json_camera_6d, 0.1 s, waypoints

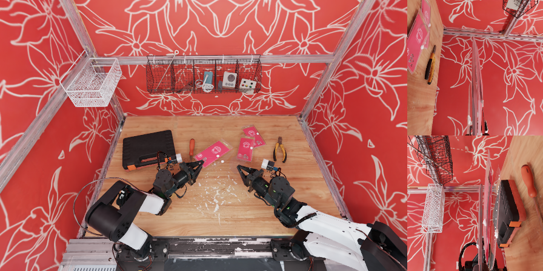R 150 133 777, -62 -54 56, 7 68 73, 1. L -12 121 822, 76 -51 40, -7 -68 -73, 9. Camera 875, -1 -64 -77
{"right": {"position": [0.150, 0.133, 0.777], "rotation": [0.778, -0.497, 0.386, 0.070, 0.678, 0.732], "gripper": 0.001}, "left": {"position": [-0.012, 0.121, 0.822], "rotation": [-0.644, -0.529, 0.553, -0.074, -0.676, -0.733], "gripper": 0.009}}

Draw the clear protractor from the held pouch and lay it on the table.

{"right": {"position": [0.157, 0.145, 0.777], "rotation": [0.780, -0.497, 0.381, 0.087, 0.687, 0.721], "gripper": 0.000}, "left": {"position": [-0.012, 0.122, 0.823], "rotation": [-0.650, -0.525, 0.549, -0.068, -0.679, -0.731], "gripper": 0.005}}
